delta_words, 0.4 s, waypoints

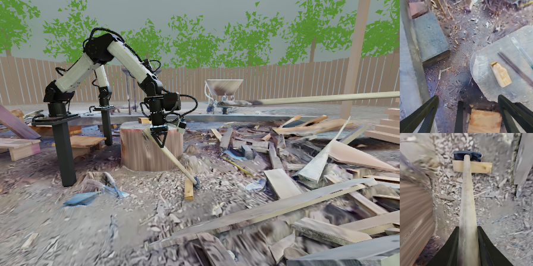R -164 223 774, 9 99 5, 11 4 -99, 29. L -387 9 1388, 34 94 3, 22 -5 -97, 93. Camera 404, 0 22 98, 100 0 0

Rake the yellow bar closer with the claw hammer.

R left 45 up 5 near 10 tipnear 2 cw 2 tipleft 4 close 29 L right 1 up 1 away 1 tipaway 0 open 1
